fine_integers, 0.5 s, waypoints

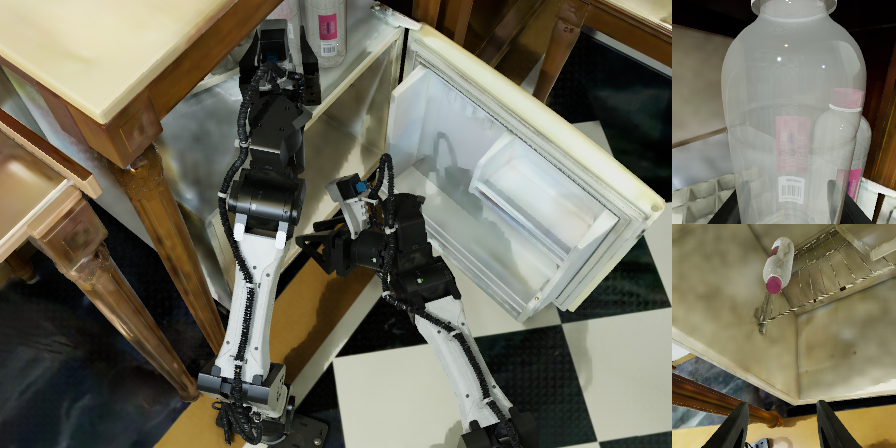R 253 174 315, 8 94 -33, 83 -25 -50, 49. L 387 258 600, 92 36 15, 36 -93 3, 54. Camera -199 -26 1325, 43 15 -89, 33 -94 0
25273,17406,31495,-17671,-8778,-7301,4879,38737,25794,59992,-18569,-3821,-21782,5370

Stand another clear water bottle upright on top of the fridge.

27155,28984,29249,-14825,-12063,-12604,4820,40501,26084,54349,-19019,-3348,-21202,1368
